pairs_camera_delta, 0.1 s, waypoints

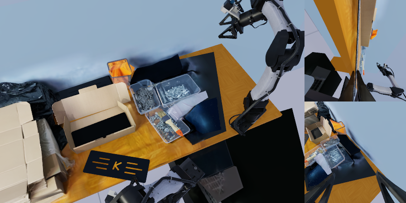R 320 -331 1102, -77 22 61, 23 -78 57, 91. L -72 321 979, -9 -69 72, 0 -73 -69, 4. Camera 999, 0 -57 -82

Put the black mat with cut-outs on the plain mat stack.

R: position x=+0 y=+0 z=-1 rotation rx=-0.2 ry=+0.1 rz=-0.2 grip=+1 | L: position x=+1 y=-8 z=-13 rotation rx=+0.1 ry=+1.4 rz=-0.2 grip=-4
